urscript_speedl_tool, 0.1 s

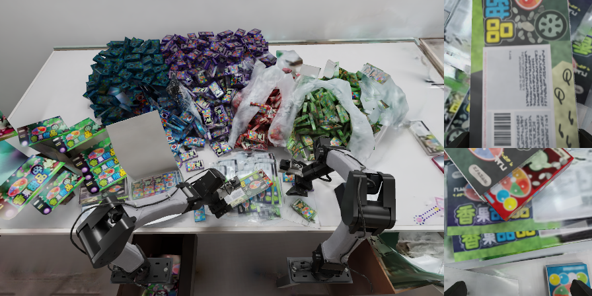R 247 861 403, -55 83 2, 18 9 98, 91. L -13 856 338, 45 84 28, 46 5 -89, 86. Camera 917, -2 83 56, 100 3 0

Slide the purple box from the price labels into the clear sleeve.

speedl(in_tool([-0.055, -0.017, -0.050, -0.66, 0.00, 0.95]), a=5) # right
rq_move(0) # right
speedl(in_tool([0.000, 0.000, 0.000, 0.00, 0.00, 0.00]), a=5) # left
rq_move(46) # left
